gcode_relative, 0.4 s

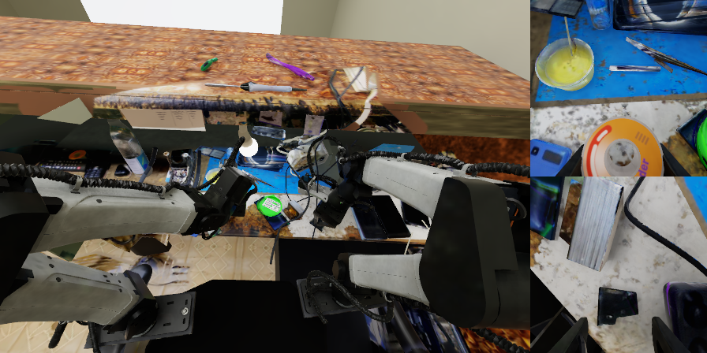R 195 -230 38, 12 17 -98, 74 -67 -2, 53. L 272 34 55, 71 -12 -70, -17 -99 -1, 54. Camera -83 1 553, 65 -12 -75, -12 -99 5

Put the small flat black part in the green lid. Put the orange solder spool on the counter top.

T1 G91 G1 X0.0 Y0.0 Z0.0 A0.0 B0.0 C0.0 S53.9
T2 G91 G1 X0.0 Y0.0 Z0.0 A0.0 B0.0 C0.0 S35.1
